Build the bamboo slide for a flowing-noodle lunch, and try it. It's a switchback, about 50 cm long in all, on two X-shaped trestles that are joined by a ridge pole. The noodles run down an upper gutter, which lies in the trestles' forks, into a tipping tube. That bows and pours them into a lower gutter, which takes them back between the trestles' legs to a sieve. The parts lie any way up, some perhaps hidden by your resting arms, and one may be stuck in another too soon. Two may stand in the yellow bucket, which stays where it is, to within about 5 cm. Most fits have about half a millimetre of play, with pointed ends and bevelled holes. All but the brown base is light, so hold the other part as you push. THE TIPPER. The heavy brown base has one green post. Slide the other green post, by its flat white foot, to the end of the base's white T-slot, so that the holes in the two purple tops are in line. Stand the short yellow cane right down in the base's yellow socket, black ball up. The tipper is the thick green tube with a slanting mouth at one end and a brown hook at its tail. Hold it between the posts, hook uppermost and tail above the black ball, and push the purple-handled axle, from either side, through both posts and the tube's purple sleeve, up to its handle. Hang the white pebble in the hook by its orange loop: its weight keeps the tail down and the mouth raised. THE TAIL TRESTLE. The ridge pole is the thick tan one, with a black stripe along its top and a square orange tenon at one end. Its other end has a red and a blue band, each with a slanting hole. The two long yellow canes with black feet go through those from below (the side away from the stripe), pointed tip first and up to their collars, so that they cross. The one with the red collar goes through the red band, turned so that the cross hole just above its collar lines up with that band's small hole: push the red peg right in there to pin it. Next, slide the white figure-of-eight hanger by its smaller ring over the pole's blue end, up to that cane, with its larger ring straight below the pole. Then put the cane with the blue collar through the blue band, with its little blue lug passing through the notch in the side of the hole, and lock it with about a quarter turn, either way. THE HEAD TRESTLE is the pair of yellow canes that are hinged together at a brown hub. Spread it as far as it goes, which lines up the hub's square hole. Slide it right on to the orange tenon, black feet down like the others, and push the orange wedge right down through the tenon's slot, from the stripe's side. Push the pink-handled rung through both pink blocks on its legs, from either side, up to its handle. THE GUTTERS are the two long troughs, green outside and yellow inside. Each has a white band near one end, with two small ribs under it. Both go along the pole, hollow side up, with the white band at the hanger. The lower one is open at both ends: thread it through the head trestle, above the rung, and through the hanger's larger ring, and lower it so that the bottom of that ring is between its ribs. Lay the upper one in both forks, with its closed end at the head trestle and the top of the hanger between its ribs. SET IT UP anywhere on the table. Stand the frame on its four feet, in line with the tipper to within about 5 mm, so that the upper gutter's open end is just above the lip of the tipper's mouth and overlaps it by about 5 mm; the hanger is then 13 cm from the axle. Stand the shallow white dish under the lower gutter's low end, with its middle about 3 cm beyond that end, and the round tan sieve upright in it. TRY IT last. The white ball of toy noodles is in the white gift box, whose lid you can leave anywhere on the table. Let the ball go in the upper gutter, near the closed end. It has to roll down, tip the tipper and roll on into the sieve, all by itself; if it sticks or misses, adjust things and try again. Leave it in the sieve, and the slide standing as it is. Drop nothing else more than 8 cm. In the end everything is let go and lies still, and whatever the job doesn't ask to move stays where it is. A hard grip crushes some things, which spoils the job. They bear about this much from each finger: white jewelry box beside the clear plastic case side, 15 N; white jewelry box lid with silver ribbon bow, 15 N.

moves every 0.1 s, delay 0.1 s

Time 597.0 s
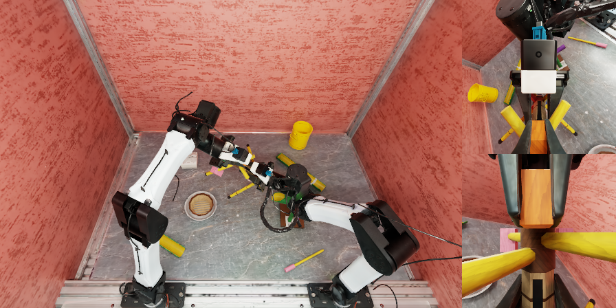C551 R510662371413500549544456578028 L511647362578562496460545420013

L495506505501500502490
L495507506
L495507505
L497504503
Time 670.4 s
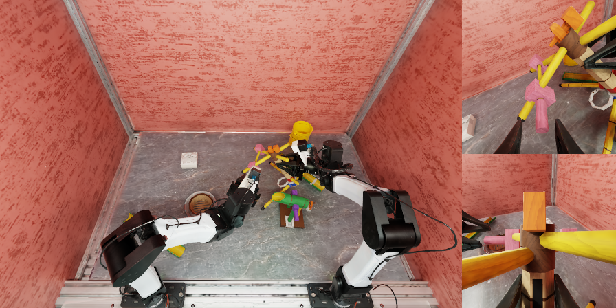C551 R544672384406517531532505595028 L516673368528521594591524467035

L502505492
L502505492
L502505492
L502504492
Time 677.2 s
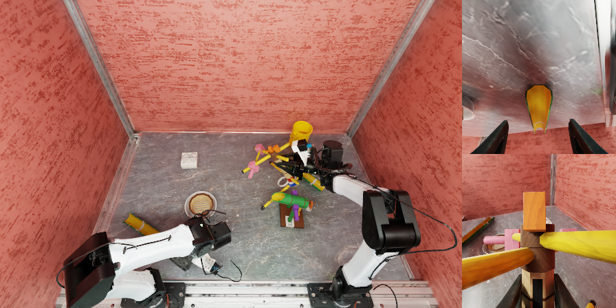C551 R544672384407517532533504594028 L458706313465591522450502413063

L492520504
L495519505
L494521505
L496516504
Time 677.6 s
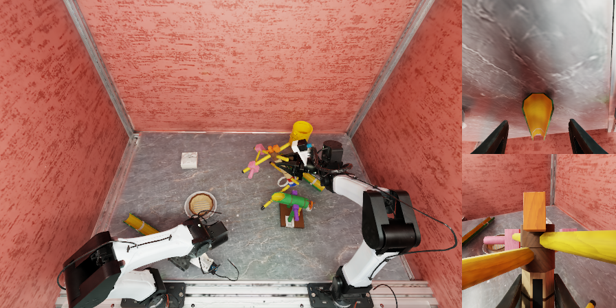C551 R544672384407517532533504594028 L456711313464591521451501413063

L497514505
L497512505
L494513504
L494513504
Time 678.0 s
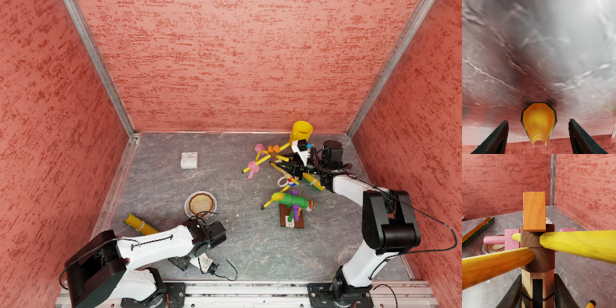C551 R544672384407517532533504594028 L455714314465591521451501413063

L494513504
L494513504
L495510503
L496507503
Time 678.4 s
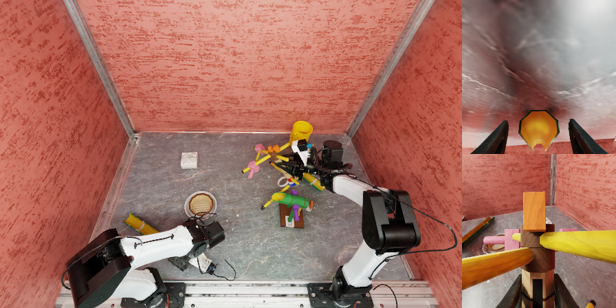C551 R544672384407517532533504594028 L454717315465591521451501413063

L497505502
L496504502501500501482
L495504501501500501482
L495504501501500501489
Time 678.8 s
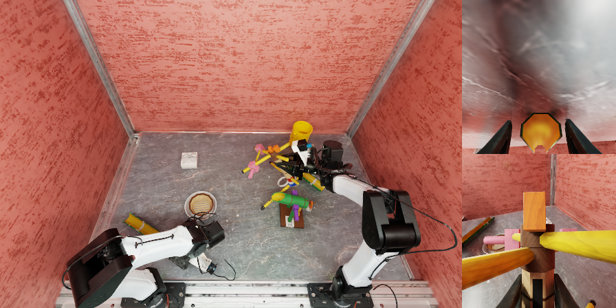C551 R544672384407517532533504594028 L454717315466592521451502413051

L497503500
L498502500
hold
L500500500500500500493
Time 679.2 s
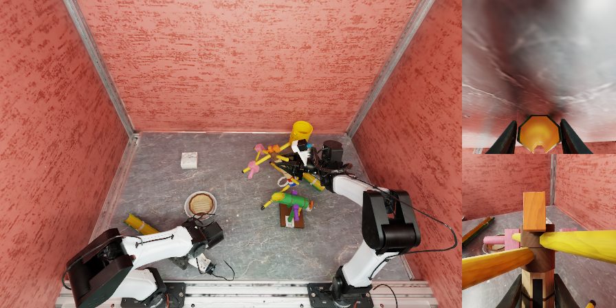C551 R544672384407517532533504594028 L453718315465591522450502413045

L500500500500500500493
hold
hold
hold
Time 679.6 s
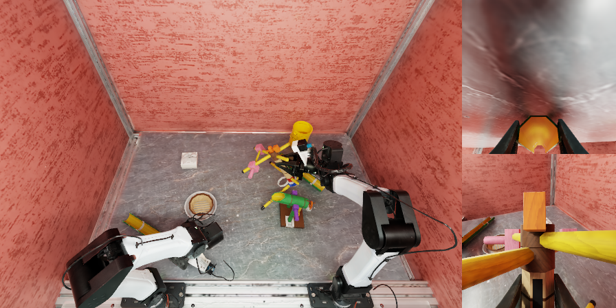C551 R544672384407517532533504594028 L453718315465591522450502413040

hold
L500500500500500500460
L500500500500500500460
L500500500500500500461
hold
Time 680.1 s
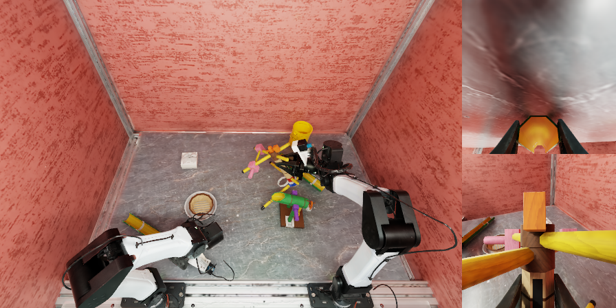C551 R544672384407517532533504594028 L453718315465591522450502413040

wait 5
L501491501
L502482502501500499490
L503473503
L504467504
L508463510502500495490
L509461515502500493490
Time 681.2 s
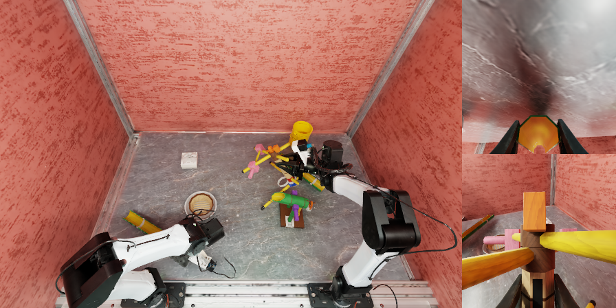C551 R544672384407517532533504594028 L455712317467591524451505413040

L509466514502500493490
L510465515503500492490
L511464515503501491490
L511461518505501489490
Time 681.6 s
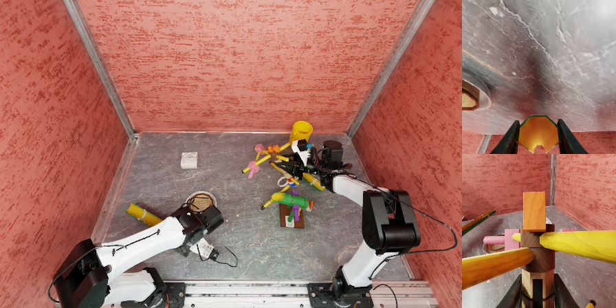C551 R544672384407517532533504594028 L458701323474593527453512413040

L511457519506501488490
L509456518507502488490
L508454518507502488490
L507467511505502491490
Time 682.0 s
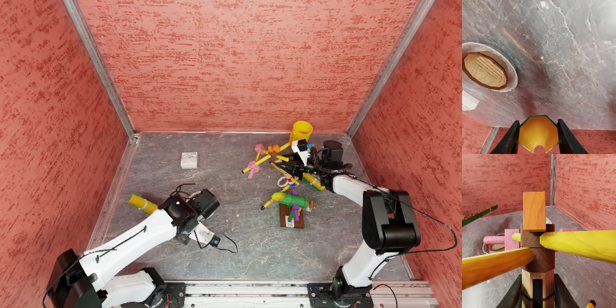C551 R544672384407517532533504594028 L460690329483593533455523413040

L505466510506502492490
L504463511507502491490
L503454515510501489490
L504461512509502490490
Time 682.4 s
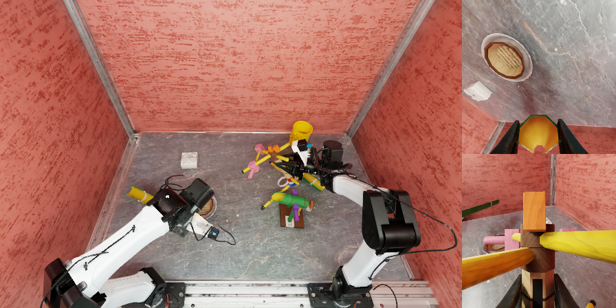C551 R544672384407517532533504594028 L461680333489592538457530415040

L502461510508501491490
L499460509508500491490
L499460510509499490490
R492491500500499499490 L496457512509495488490
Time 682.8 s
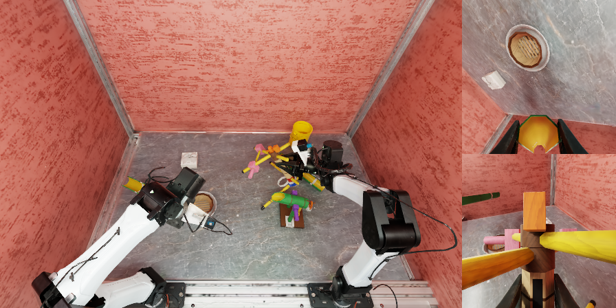C551 R544672384407517532533504594028 L459668337495589546461541417040

R484482501 L493457512509491486490
R477472502501499498490 L492464513506486485490
R472465502502499498490 L494475512503483484490
R476467502501499499490 L496486511500482484490
